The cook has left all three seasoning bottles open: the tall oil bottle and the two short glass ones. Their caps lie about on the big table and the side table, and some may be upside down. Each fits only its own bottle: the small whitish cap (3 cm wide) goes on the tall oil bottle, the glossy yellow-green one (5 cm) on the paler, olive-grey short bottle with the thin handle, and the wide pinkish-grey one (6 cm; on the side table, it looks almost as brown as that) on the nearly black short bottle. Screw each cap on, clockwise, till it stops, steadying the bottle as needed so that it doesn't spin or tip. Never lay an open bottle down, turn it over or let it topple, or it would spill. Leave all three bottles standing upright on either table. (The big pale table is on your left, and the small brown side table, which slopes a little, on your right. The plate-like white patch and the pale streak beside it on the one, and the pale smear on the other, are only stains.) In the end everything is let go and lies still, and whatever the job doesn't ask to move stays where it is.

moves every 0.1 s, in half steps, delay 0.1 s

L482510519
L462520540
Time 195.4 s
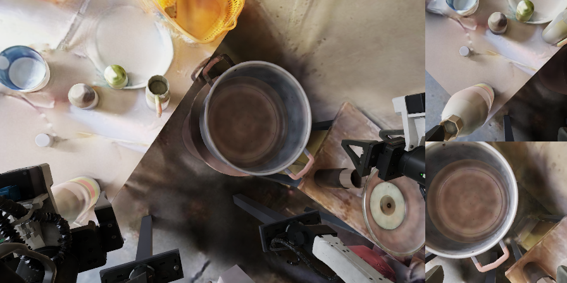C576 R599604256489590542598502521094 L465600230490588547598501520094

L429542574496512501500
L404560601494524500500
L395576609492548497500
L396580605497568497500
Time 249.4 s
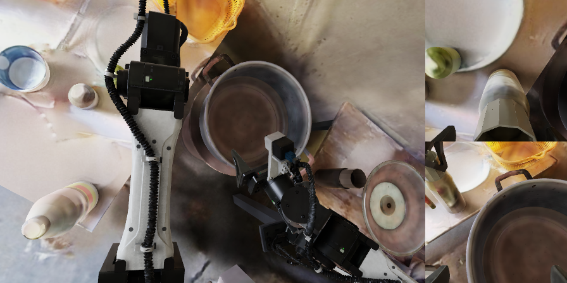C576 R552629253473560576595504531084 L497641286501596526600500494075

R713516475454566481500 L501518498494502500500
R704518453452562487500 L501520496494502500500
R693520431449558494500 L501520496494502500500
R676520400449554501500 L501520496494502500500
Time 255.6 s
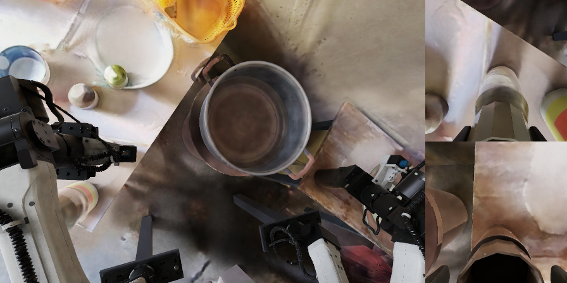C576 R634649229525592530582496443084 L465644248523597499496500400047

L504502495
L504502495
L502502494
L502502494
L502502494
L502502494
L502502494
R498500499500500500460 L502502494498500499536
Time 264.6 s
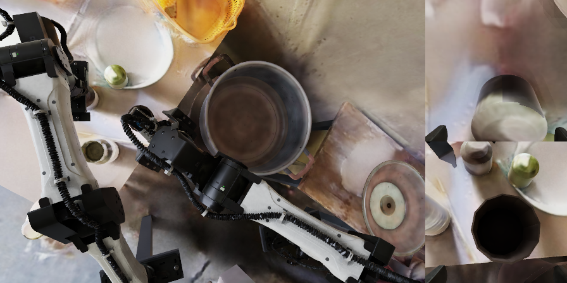C576 R495647260453575547561489579089 L451668282500600499495501600089

R483418517577532587505 L500524513
R483408517573536597505 L501520509
R492418505563534597500 L502512505
R503450492552532591500 L501502504
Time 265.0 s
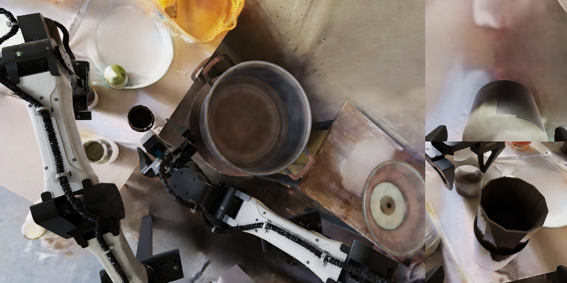C576 R494651258444544570572484568093 L451672282500600499495501600089

R526504469535524568500 L499496504
R540528455523516549500
R538508460517512540500
R531494467515510535500
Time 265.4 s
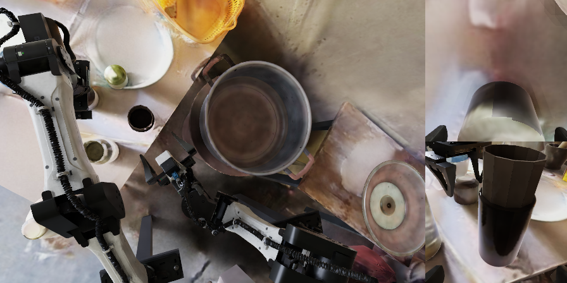C576 R498662252443523579580491560093 L451672283500600499495501600089

R523484478513508530500
R521484484509506522500
R513476494508504518500
R509474499505504515500
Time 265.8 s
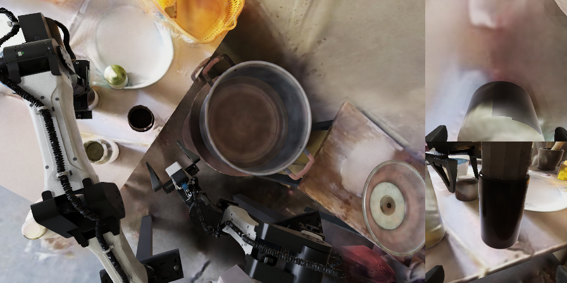C576 R501665248443515581582495558093 L451672283500600500495500600089

R506476500504502512500
R504480499504502508500
R504484499504502508500
R504486499502502505500
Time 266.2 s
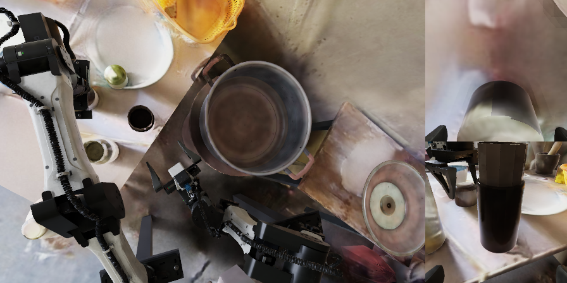C576 R501664248444512582582498557093 L451672283500600500495500600089

R503488497
R503492499
R501494498
R500492500
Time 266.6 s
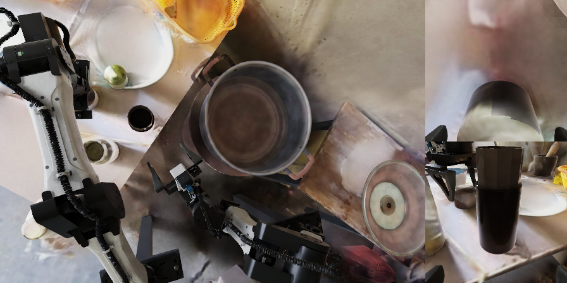C576 R502663247444510582583498556093 L451672283500600500495500600089

R500494500
R500496500
R498494499
R498494499
R498494499
R499494502
R499494502
R499494502
R499496502
R499496502
R488508517503498503500 L501500498500502500460
R475522534 L501500498500502500460
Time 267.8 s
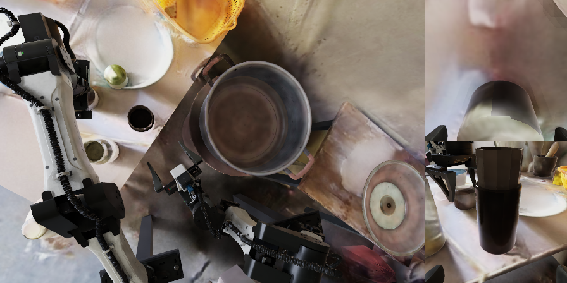C576 R502663247444510582583498556093 L451672283500600500495500600080

R458530553507498505500 L501500498500502500460
R450546567508498503500 L501500498500500500460
R450542569508496501500 L500474500504498501460
R449530565508494501500 L500448500506498502460
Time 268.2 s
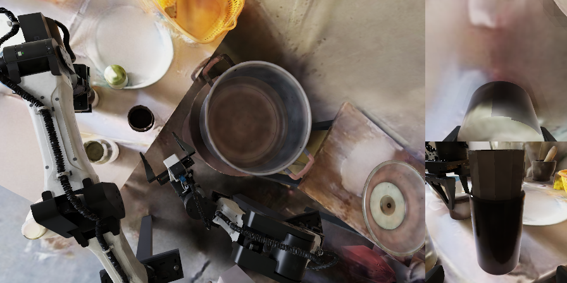C576 R496665255446505584584501554093 L451672283500600500495500600060

R451520559508492501500 L507398498514494503490
R452522555507492498500 L512348496523490506490
R460534545505492493500 L527314491530488506490
R468544535504492489500 L539298486534486506490
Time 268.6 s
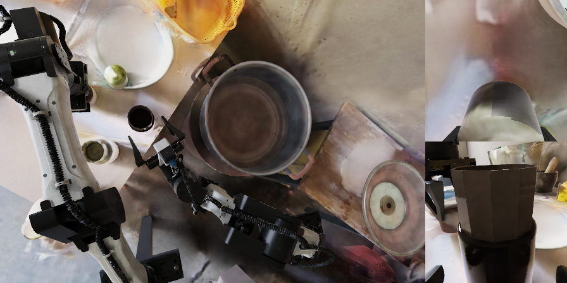C576 R490662265446497584584504554093 L452662283499600505492495600060

R478550520501492485500 L557314478531486503490
R486552510499492485500 L567334473528486499490
R492550505497492486500 L590368462520486497490
R492548505496494488500 L608388454517484493490
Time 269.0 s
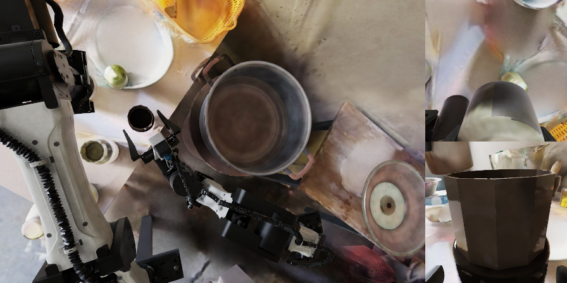C576 R487662268446495584584503554093 L460633281496598521488478597060

R494548506496494488500 L625442443503484491490
R494548506496494488500 L628490440490484488490
R495542507498496489500 L606526449481482489490
R497528503498498493500 L584542462479482493490
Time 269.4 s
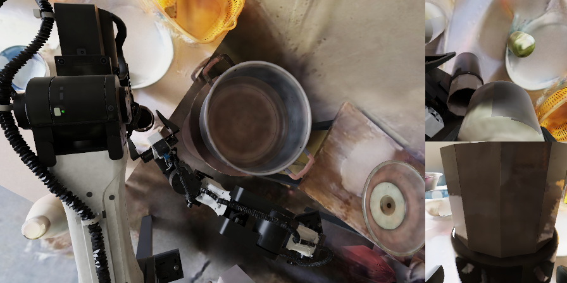C576 R487665268444498583583501556093 L481623273499597523485477596060

R496508501 L556532469484482496490
R496496499 L537518475490486498490
R498494499 L515502482498488499490
L504494489500492500490
